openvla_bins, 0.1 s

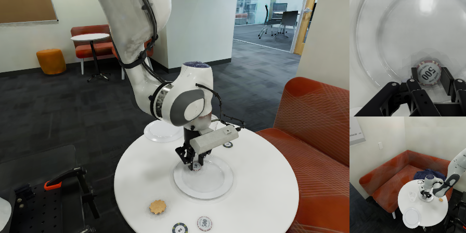R 71 162 676, 5 85 52, -89 28 -37, 38. Camera 509, -5 -86 -51

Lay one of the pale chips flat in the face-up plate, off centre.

128 128 128 128 128 128 57
